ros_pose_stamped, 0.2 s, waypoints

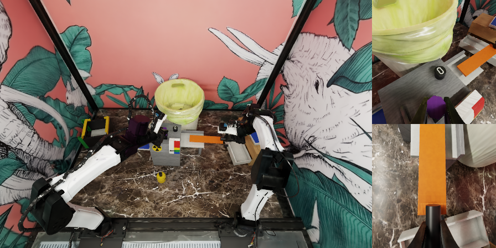R 375 -271 182, 16 52 -84, 99 -6 14, 18. L 360 46 266, 67 -53 -51, -62 -78 0, 21. Camera -122 -35 904, 63 -3 -77, -1 -100 3
right_pose: {position: {x: 0.3751, y: -0.2711, z: 0.1823}, orientation: {x: -0.686, y: -0.671, z: -0.246, w: 0.136}}
right_gripper: {position: 0.0180}
left_pose: {position: {x: 0.3600, y: 0.0462, z: 0.2659}, orientation: {x: 0.821, y: -0.285, z: 0.467, w: 0.163}}
left_gripper: {position: 0.0209}

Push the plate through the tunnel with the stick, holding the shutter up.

right_pose: {position: {x: 0.3366, y: -0.2881, z: 0.1975}, orientation: {x: -0.694, y: -0.657, z: -0.252, w: 0.151}}
right_gripper: {position: 0.0000}
left_pose: {position: {x: 0.3616, y: 0.0435, z: 0.2584}, orientation: {x: 0.811, y: -0.282, z: 0.485, w: 0.168}}
left_gripper: {position: 0.0000}
